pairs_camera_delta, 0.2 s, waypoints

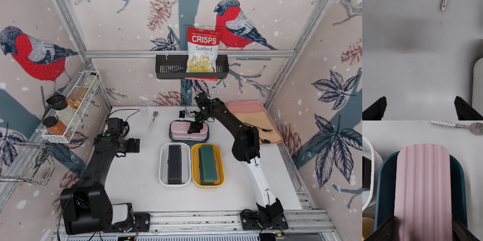R 50 37 977, -51 49 70, 6 -80 60, 74. L -266 136 834, -1 26 97, 100 -2 1, 91. Camera 882, 1 -64 -77

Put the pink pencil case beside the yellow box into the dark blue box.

R: position x=+0 y=+13 z=+15 rotation rx=-0.1 ry=+0.4 rz=+0.2 grip=-40 | L: rotation rx=-0.4 ry=+0.2 rz=+0.2 grip=+1
